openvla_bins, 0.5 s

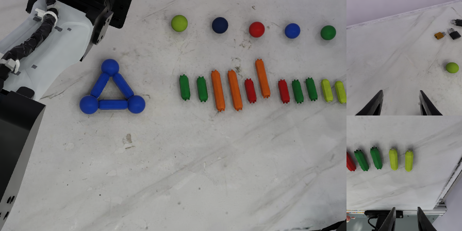R 387 -76 833, -24 59 77, 95 -2 31, 30. L -116 -211 724, -1 -41 91, 93 32 15, 50. Camera 728, 27 -36 -89

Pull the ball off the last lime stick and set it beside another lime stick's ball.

128 128 128 128 128 128 79 128 128 128 128 128 128 136
